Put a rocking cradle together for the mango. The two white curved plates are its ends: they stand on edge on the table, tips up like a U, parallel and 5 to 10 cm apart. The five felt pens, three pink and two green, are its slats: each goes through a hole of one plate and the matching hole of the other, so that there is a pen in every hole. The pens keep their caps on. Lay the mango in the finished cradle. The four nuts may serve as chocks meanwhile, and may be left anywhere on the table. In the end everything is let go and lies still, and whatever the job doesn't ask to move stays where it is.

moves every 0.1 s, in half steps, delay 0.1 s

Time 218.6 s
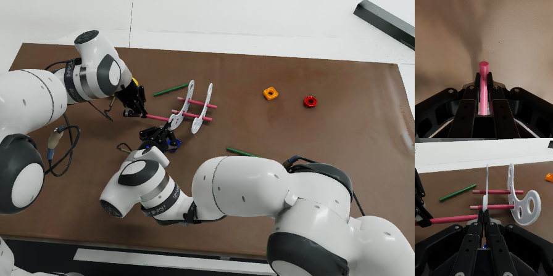C561 R472709381530531590595499468004e548627283 L448722398526596494522501598011e412605297

L520500495
L523500495
L524498497
L524498497
L524498497
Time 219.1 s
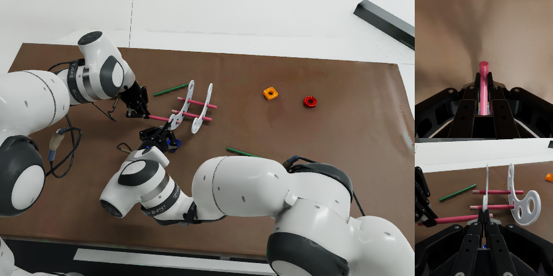C561 R472709381530531590595499468004e548627283 L450722397526596494521500598011e412605296

L524498497
L523498495
L523498495
L523498495
L523498495
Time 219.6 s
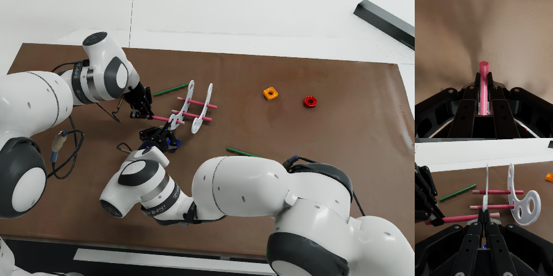C561 R472709381530531590595499468004e548627283 L454722397527596494521500598011e413605296

L523500495
L523500495
L523500495
L523498495
L523498495
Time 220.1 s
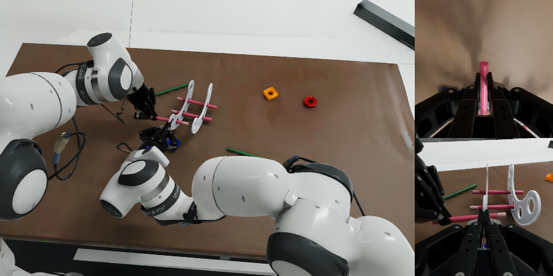C561 R472709381530531590595499468004e548627283 L457722396527596494521500598011e414605296

L523498495
L523498495500498500490
L521500496
L520500498
L516500496
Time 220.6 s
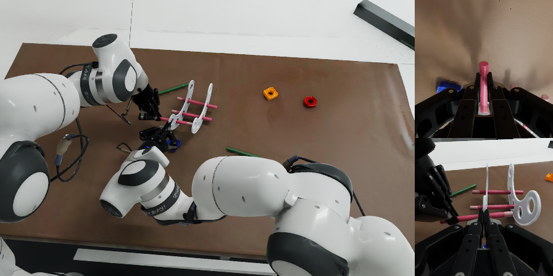C561 R472709381530531590595499468004e548627283 L461722395527596494520500598011e415605295

L511500498
L510500499
L507500499
L507500499
L506500500
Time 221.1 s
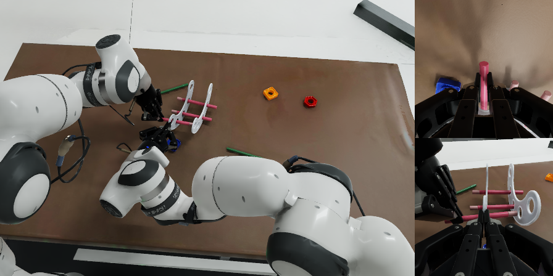C561 R472709381530531590595499468004e548627283 L463722394527596494520500598011e415605295

L506500500
L506500500
L506500500
L506500500
L506500500
hold
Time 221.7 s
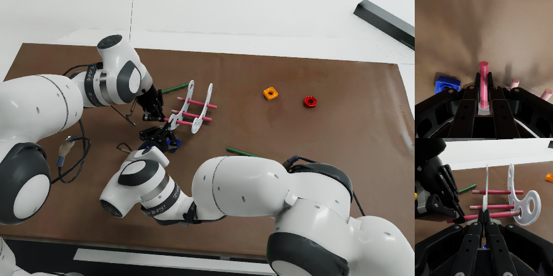C561 R472709381530531590595499468004e548627283 L464722394527596494520500598011e416605295

hold
L503500500500498500490
hold
L503500500
L503500500
L503500500
